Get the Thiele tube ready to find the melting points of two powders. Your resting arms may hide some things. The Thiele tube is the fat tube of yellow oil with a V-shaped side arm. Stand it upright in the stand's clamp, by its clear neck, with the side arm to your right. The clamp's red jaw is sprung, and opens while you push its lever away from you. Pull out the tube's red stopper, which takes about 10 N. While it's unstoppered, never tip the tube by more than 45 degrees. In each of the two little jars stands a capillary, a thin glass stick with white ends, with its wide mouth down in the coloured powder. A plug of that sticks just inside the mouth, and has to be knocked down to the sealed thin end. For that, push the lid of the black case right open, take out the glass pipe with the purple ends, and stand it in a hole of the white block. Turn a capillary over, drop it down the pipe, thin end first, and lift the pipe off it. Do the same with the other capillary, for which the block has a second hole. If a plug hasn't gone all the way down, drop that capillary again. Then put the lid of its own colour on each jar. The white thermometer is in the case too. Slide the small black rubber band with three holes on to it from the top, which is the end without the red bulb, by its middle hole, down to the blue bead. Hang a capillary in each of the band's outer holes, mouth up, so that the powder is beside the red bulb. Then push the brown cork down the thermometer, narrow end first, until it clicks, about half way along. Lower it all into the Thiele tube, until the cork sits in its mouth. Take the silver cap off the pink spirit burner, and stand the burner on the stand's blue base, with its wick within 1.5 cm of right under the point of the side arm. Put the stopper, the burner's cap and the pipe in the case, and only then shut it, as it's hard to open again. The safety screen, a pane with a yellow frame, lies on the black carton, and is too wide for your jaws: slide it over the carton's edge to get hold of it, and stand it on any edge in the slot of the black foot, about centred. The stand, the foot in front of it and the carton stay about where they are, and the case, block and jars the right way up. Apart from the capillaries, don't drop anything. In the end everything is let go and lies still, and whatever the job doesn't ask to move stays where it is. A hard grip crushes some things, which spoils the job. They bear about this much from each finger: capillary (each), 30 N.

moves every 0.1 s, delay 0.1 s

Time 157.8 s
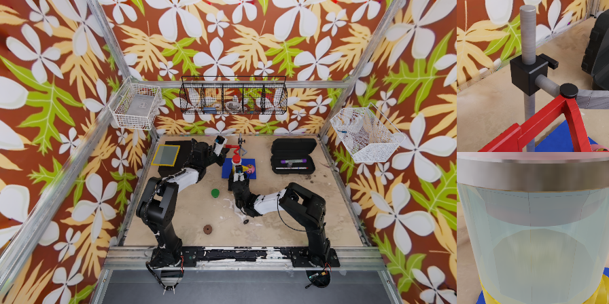C551 R508693381492516598600501508039 L501679398570525567569501427000

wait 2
L498500507
L497500513
L497499520
L496495524
L499493523
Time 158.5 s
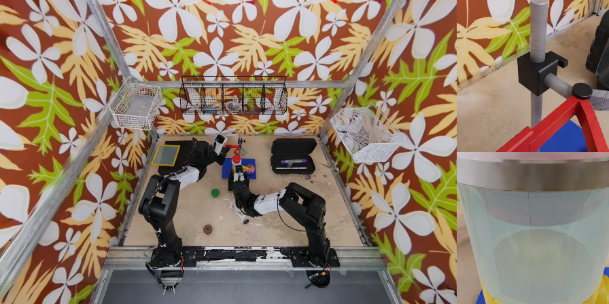C551 R508693381492516598600500508039 L501680402571525566568500427000

L500493523
L504493524
L507493523
R502500510500503500490 L509492522
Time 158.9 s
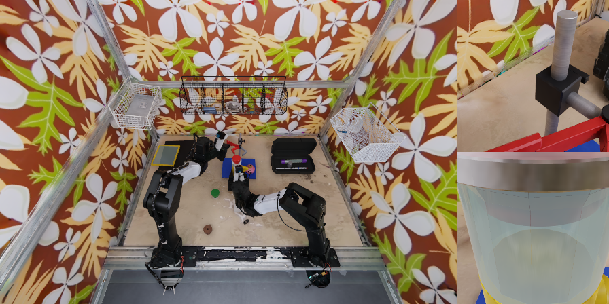C551 R508693381492516598600500508039 L503680408572526565568499426000

R503501521500505500490 L510492521
R504502529500507500490 L506493516
R507510532499509498490 L502493512
R510519529497509495490 L500493508502498500500
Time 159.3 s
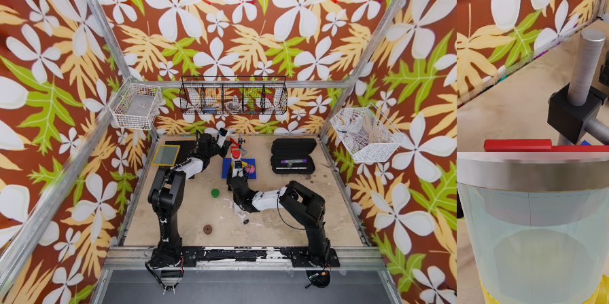C551 R507687388496513599600505504039 L505680411572526565567499426000

R510522526496509495490 L500493507
R512520520497509495490 L500493507502498500500
R515519517497508496490 L500493507502498500500
R518519514497508497490 L500493506502498500500
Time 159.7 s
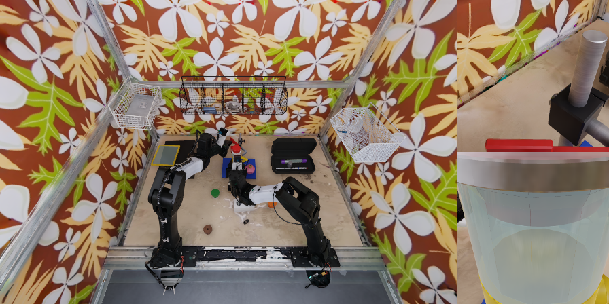C551 R508689395502514599600503497039 L505680412572526565567499426000

R519520514497508497490 L500493505
R515518511498506497490 L500494503
R510517506498505497490 L501495501
R507517503498503497490 L501497500
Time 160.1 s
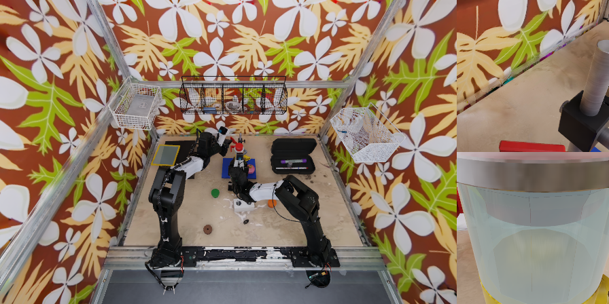C551 R512690398507514599600503493039 L504679413570526567569499428000

R505516502498503498490 L502497499
R505516502498503498490 L502497499
R504516501498503498490 L502497499
R504513501498502498490 L501497499
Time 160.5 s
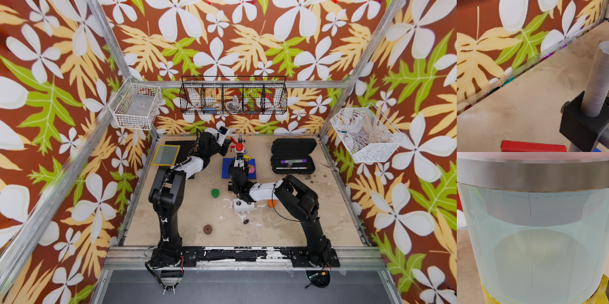C551 R512692398508515599600501492039 L504679413570526567569499428000

R504508501 L501497499
R503502501 L501497499
R502500501 L501497500
L501497500
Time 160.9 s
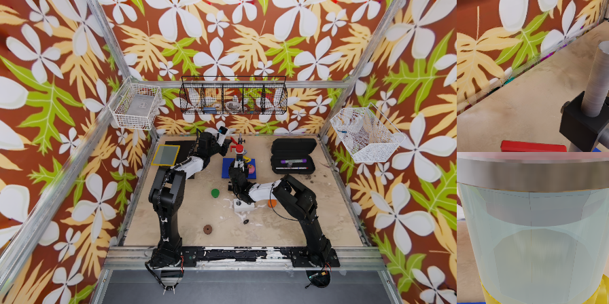C551 R513694399509516598600501491039 L504679413570526567569499428000

L501497500
L501497500
L501498500
L496498495
L490498490
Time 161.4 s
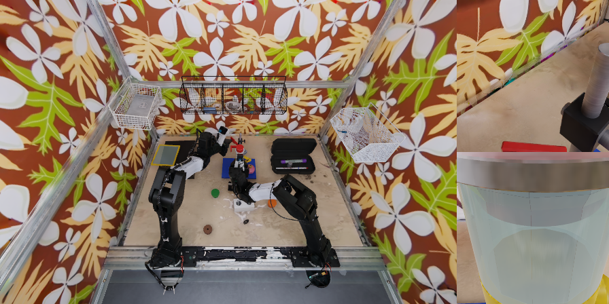C551 R513694399509516598600500490039 L504679414570525567569500428000

L488500484
L486500478
L488500474
L490501473
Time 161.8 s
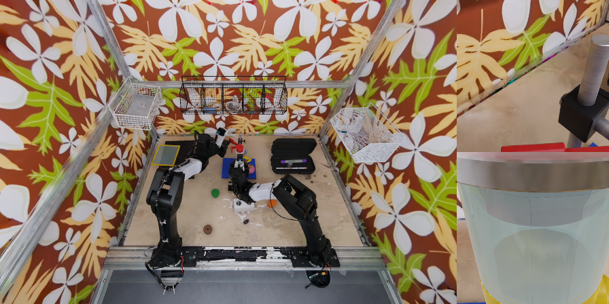C551 R513694399509516598600500490039 L501679410569524568570501428000

L494501472
L496501471
L498502472
L500502472
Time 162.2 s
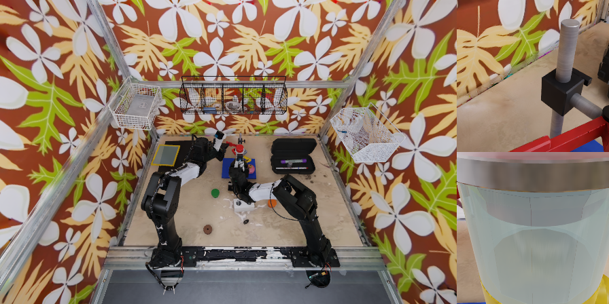C551 R513694399509516598600500490039 L501678404570524567569501428000

L498503479
L495505486
L492508491496498501500
L492512492495498502500
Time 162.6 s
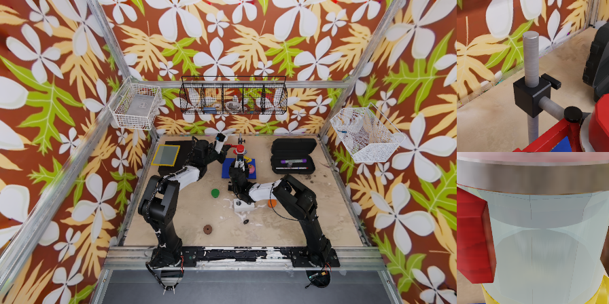C551 R514694399510516598599501489039 L502675401572520567568502427000

L492513492495498502500
L493511493495499502500
L495508496496499501500
L498506497497500501500
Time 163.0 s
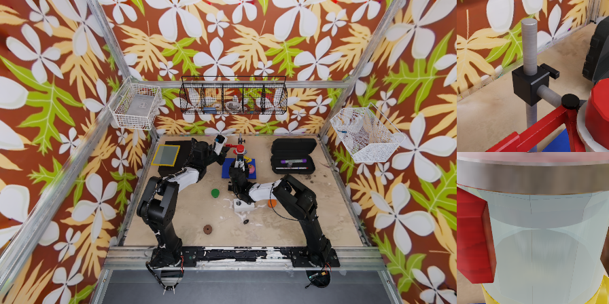C551 R514694399510516598599501489039 L501677399571523567568501427000

L499505498
L499504499
hold
hold
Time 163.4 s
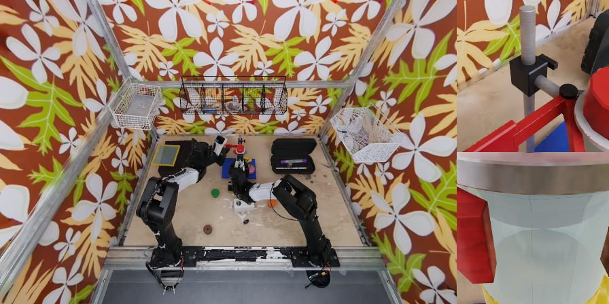C551 R514694399510516598599501489039 L501679398571525566568500427000

hold
hold
R500500500500499500514 L495496490500503499500
R499500500500499500509 L490494479500507498500
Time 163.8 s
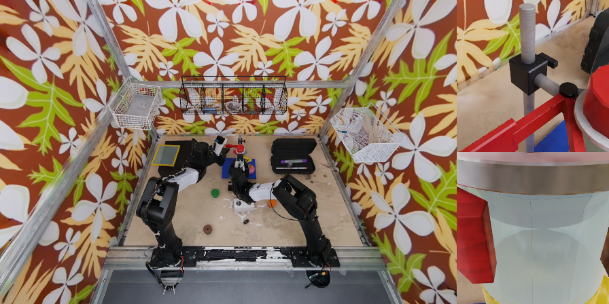C551 R514694399510516598599501490041 L501679397571525566568500427000

R500500500500500500506 L487496465501512496517
R503500499 L488499457502516494517
R503501499 L491509453503520491526
R503501499 L493515454505523489513
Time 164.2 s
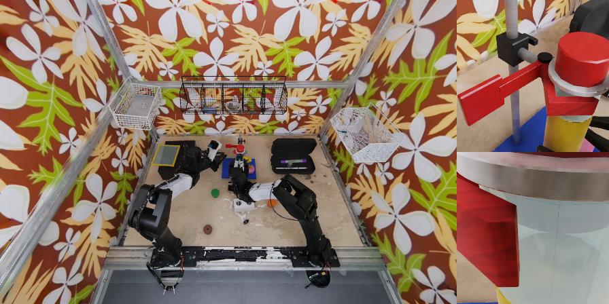C551 R513694399508516598600501492048 L494681386578523559561495421023

R502499489 L495518468507523487538
R500498478 L497519481508523486531
R499497470498495500500 L505520506512520488517
R495494462496488500500 L510522521514517490500
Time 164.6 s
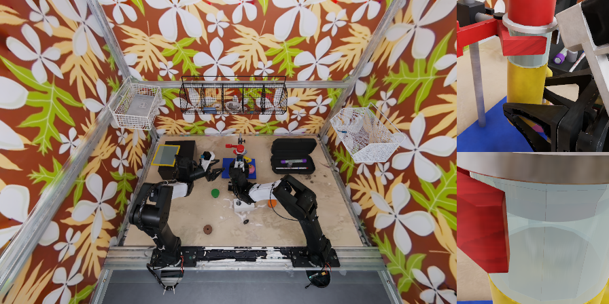C551 R513695396508517598600499492048 L491690380589512545546491411060

R504484453492479499500 L518511526515515492500
R514479447489473497500 L521497526515513492500
R521475441485465493500 L524490517512509494500
R520475441483460489500 L526493511507506496500
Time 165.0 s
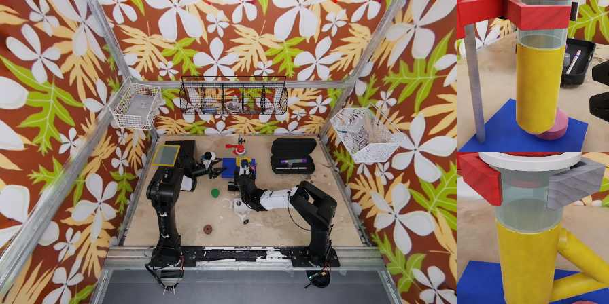C551 R517686380487524596599498514048 L495694389593501536536499407060

R517476452481457485505 L529500506502505498500
R517482461479456481505 L528505508
R511490479476458478506 L518508508
R504491492475460477500 L509511508
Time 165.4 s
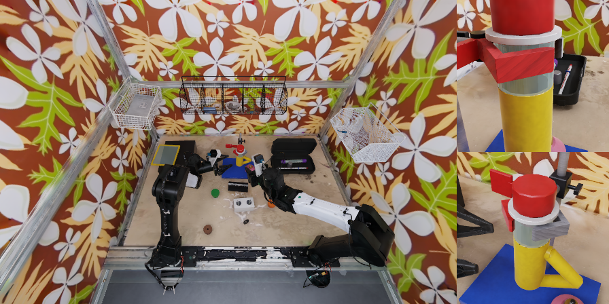C551 R525669373458535584588493547054 L504691389595498530530503405060

R493492510474464479500 L503512506497499500500
R486499520473467481500 L503512506497499500500
R482513525472474483500 L503512506497499500500
R483520523473481485500 L503512506497499500500
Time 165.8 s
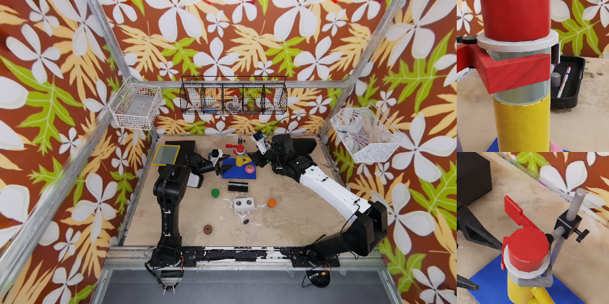C551 R522656387445553565572490569055 L505691389595498530530502405060

R485521510477484488500 L502510505
R488517502481486491500 L501504503
R495518491485489493500
R499518487488493495500 L500498501
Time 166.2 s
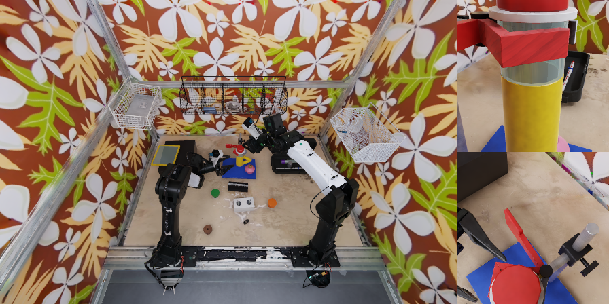C551 R516656395443565551563494578055 L505694390595499532532500405060

R501519485490495496500
R500516489492497498500
R499513492493497499500
R499512493494497499500
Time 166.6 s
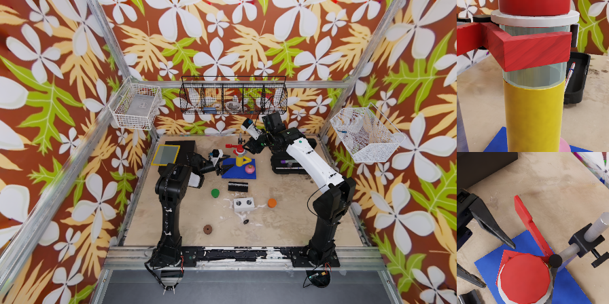C551 R517658393444569546561496579055 L505694391595499532532500405060

R499510495495498499500
R499507497497499499500
R500503499
hold
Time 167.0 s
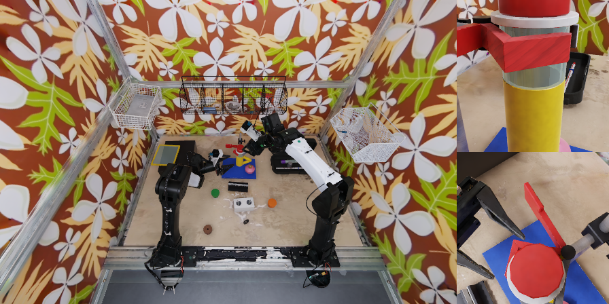C551 R517661391444571542559499580055 L505694391595499532532500405060

hold
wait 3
R493507505 L511500502
R486516510 L522500505
R482521513 L527500507
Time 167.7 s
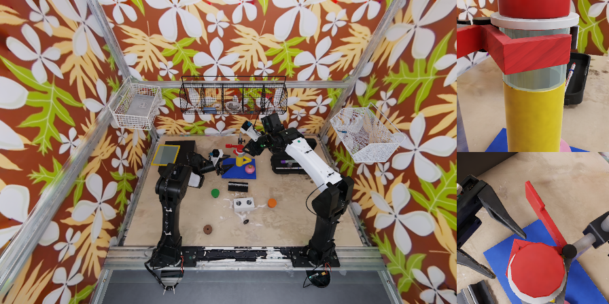C551 R516662392444571542559499581055 L507693391595498531531501405060

R481523515 L527502507
R480519512 L521504509497498501500
R480514511 L518506510497497501500
R485508508 L511506508497497501500
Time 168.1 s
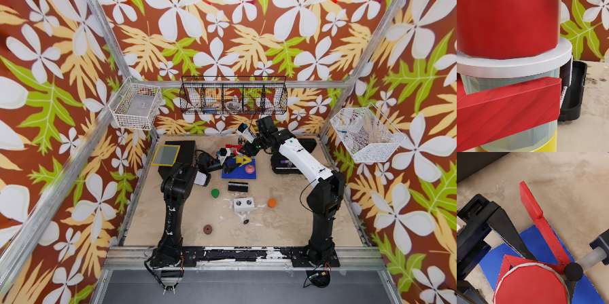C551 R512670396444572540558500581055 L516692392596497529529502404060

R490503506502502501500 L505507506497498501500
R493498504502502501500 L501506503497498501500
R494497504502502501500 L500505503498498501500
R495497503 L499504502
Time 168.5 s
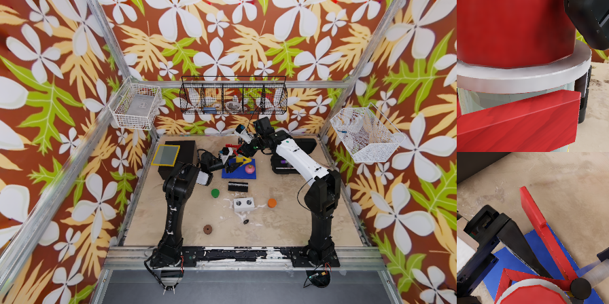C551 R510671397444572541559500581055 L517693393595497530530502405060

R495499502 L499504502
R496500502 L500504501
R497501501 L500503501
R499501501
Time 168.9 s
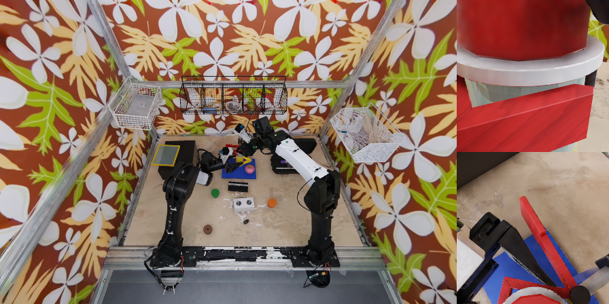C551 R509670397444571542559499580055 L517693394595498532532500405060

hold
hold
hold
R500500499500499500473 L500500499500501500472
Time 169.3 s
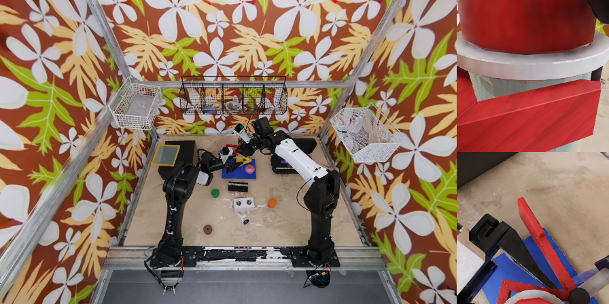C551 R509671397444571543560499580055 L517694394595498532532500405060

R500500499500499500473 L500500499500501500472
R500500499500499500486 L500500499500501500484
R501500501501500500491 L500500500500500500493
R501500501501500500491 L500500500500500500493
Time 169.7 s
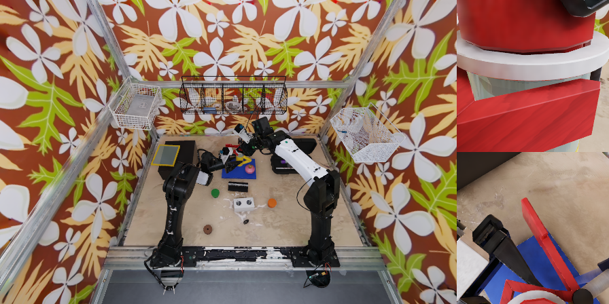C551 R509671397444571542560500580038 L517694394595499532532500405040

R501500501501500500491 L500500500500500500493
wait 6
R501495501
R501489500501500501490
R502483501
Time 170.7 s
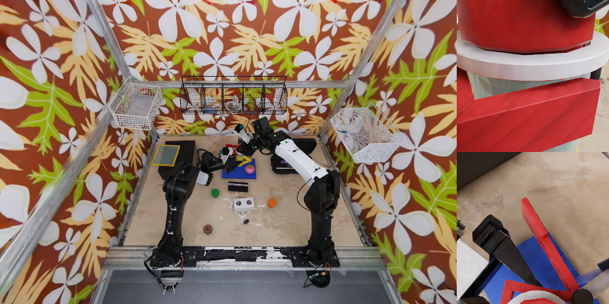C551 R509671397443571542560500580038 L517694394595499532532499405040

R502478501502500502490
R502472501502500503490
R501467500503500504490
R501461499504500504490
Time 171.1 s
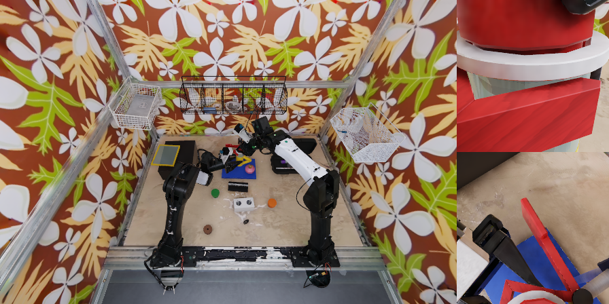C551 R509671397444572541560500580038 L517694394595499532532500405040

R501456499505500505490
R501456499505500506490
R501463499505500505490
R502476497502500504490
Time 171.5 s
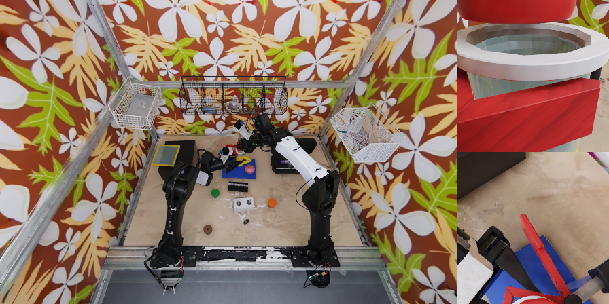C551 R508664398442569544560499580038 L517694394595499532532499405040

R503483495
R503483495
R503483495
R503483495
R502485495
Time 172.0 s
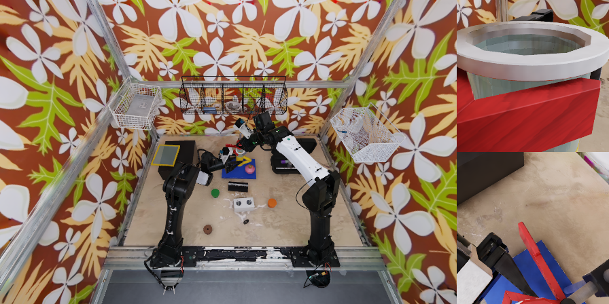C551 R509662399442568544560499580038 L517694394595499532532499405040

R501490495
R501495496
R500500498
R500503499
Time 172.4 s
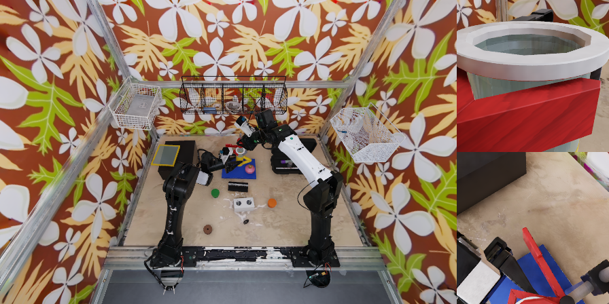C551 R509659397440567544559500580038 L517694394595499532532500405040

R500503500
R500502501
R500502501
R500502501
R500502501
R500502501
R500502501
R500502501
R511498493 L500499500500500500521
R522494486 L500500500500500500521
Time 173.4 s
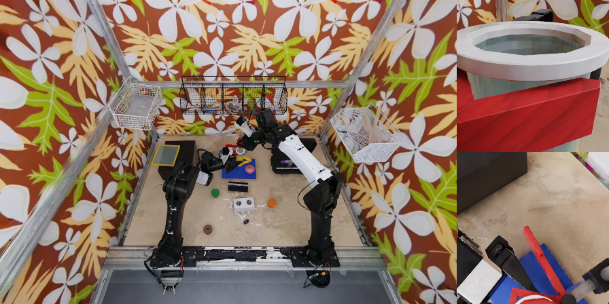C551 R509659397441567544560500580038 L517694394595499532532500405046

R538502489500510499490 L500500500500500500514
R547506498500519499490
R555524509501527499490 L484500495
R559539521502533499490 L469500491
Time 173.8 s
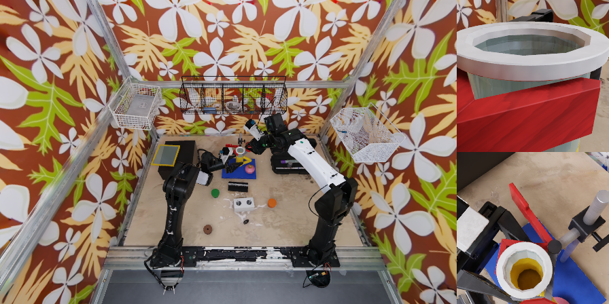C551 R523661393448570549570502572038 L517694394595499532532499405060

R564552526502536499490 L456500483504499502500
R566551529504538500490 L447493479508498504500
R566546530506539500490 L457482467510497507500
R567540530508539500490 L470476456509496509500
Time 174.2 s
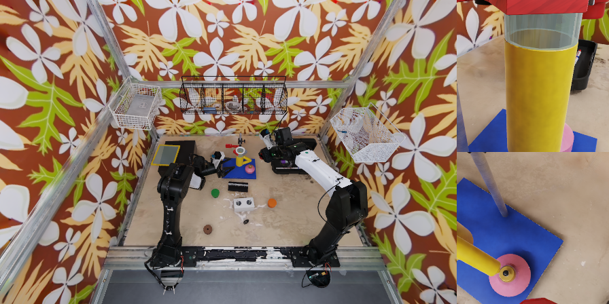C551 R548686397473575560592502539038 L500698387593504537537500407060

R561538529509534500490 L481480438502496513500
R556539527508529500490 L485488427496495515500
R550537525507526500490 L485497424491493517493
R545539524505525499490 L486504424487492517493
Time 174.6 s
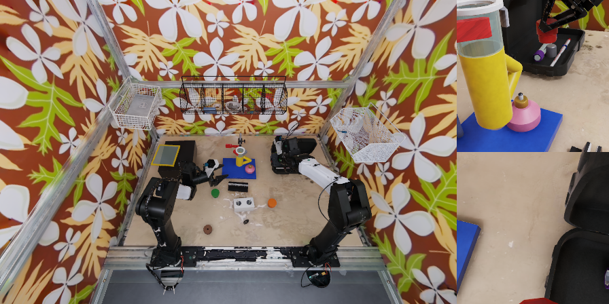C551 R565696402489573568599501514038 L496690367590514540540506409057

R532541523504519498490 L484512431485490517495
R521542521502514498490 L482519435483489518500
R511537516502508498490 L479524440481486518500
R507532512502505498490 L476527442479484518500
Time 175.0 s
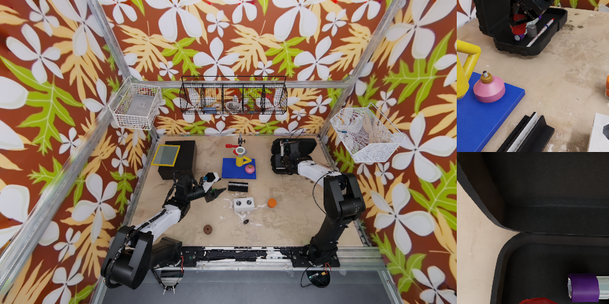C551 R572707408499572569600501500038 L493685346585527546546507412053

R506529507502504498490 L470528445478478518500
R506529505502503498490 L464530447477473518500
R506525502501503498490 L466527444477474516500
R506519501500503498490 L468521443479476514500
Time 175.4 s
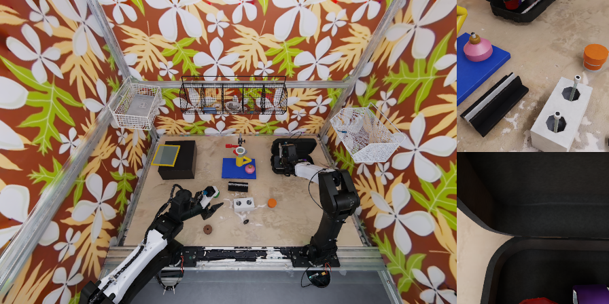C551 R572712409499571570600501500038 L488686327574542553557504418053

R506513501500503498490 L475512446483483511500
R506511501500503498490 L479507451486487509500
R506512501500503498490 L480510459491495512500
R506513500500503498490 L484510462495502514500
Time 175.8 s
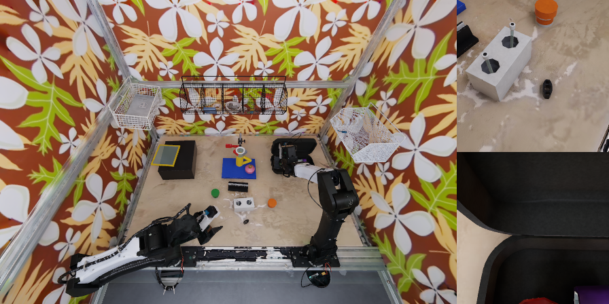C551 R572713410500570571600501499038 L488687300572557538548497412053

R505513499499502498490 L485509484498498511500
R504510498 L486506500500494507500
R502504499 L487502512501490502500
L491498510501492499500
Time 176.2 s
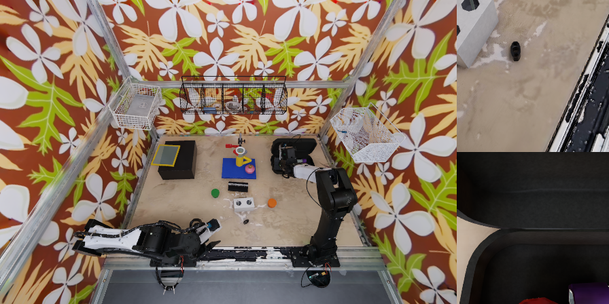C551 R574716410502571570600500497038 L486689296568564536547501412053

L494496508501494498500
L495496507501495498500
L496496505501496498500
L498497503
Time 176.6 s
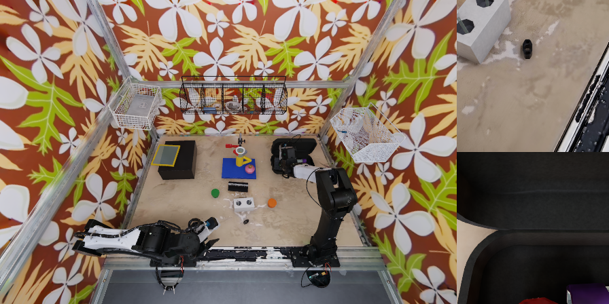C551 R574716410502571571600500497038 L485689298566563540551501414053

L499498502
hold
hold
hold
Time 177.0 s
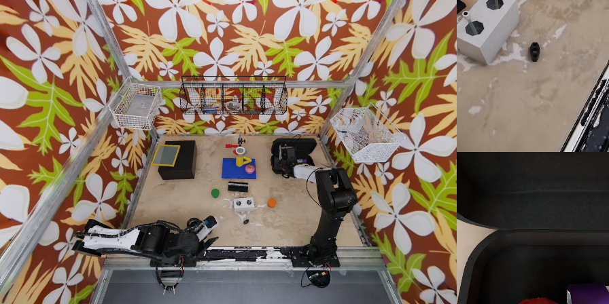C551 R574716410502571571600500497038 L484688299566563541553501415053

hold
R499500500500500500514
R499500500500500500511
R500500500500500500508
hold
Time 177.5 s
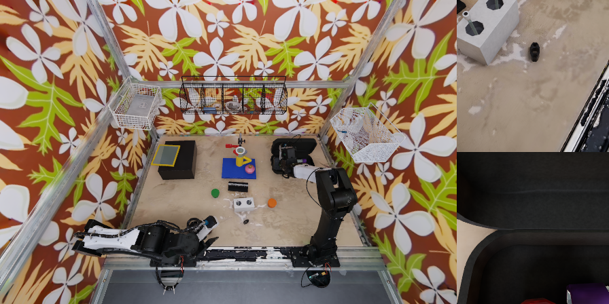C551 R574716410502571571600500497049 L484688299566563541553501415053

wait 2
R499486496
R499472492
R497463487499499499500
R495454485500498499500
R482459472496492498493
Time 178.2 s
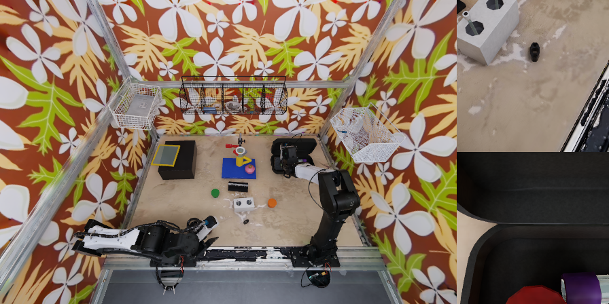C551 R574710407503572570600499497049 L484688299566563541553501415053

R468468459492485496493
R455475443487478494500
R449480432484474492500
R449485424481472491493
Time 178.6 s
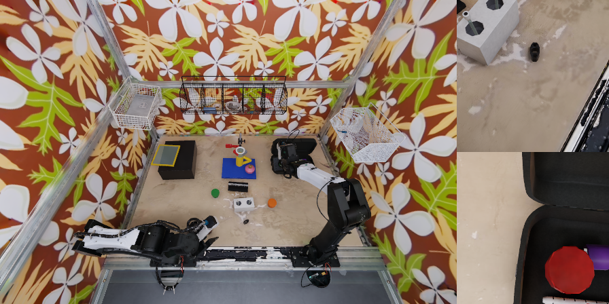C551 R562700395495576565599495513042 L484688299566563541553501415053

R450489421479472491493
R452489420479472491489
R453486421480472491492
R454488421480472491500
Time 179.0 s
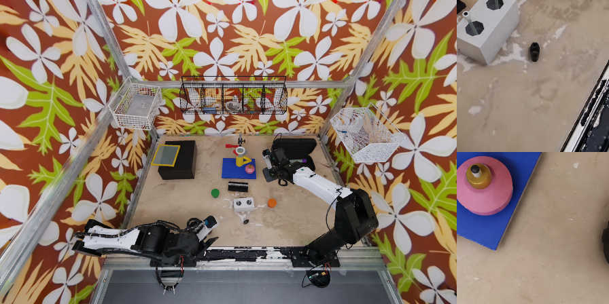C551 R541698370485588545589492545028 L484688299566563541553501415053

R456490421480472491500
R463497427481475492500
R469504433483478492500
R479508447485483492500
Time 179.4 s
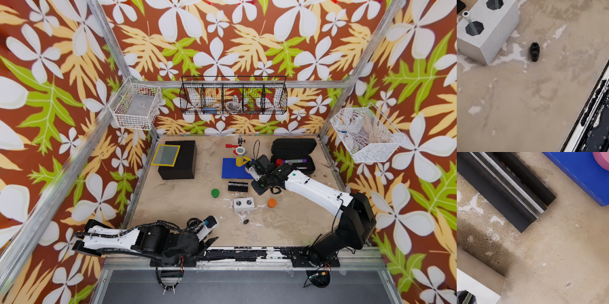C551 R527696352480593530575495566028 L484688299566563541553501415053

R484509458487487493500
R492504474491492495500
R497500484494495497500
R500498490495497498500
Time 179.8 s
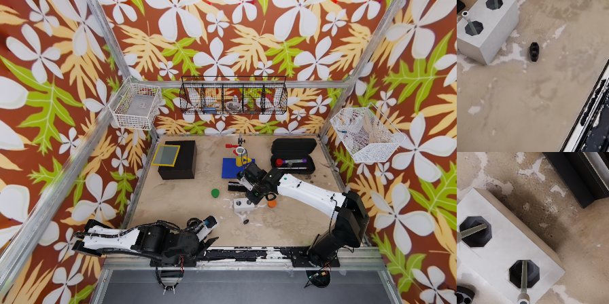C551 R522699343483596521568496573028 L484689299566563541552501415053

R500498492496498499500
R500498492496498499500
R500498492496498499500
R500498493497498499500
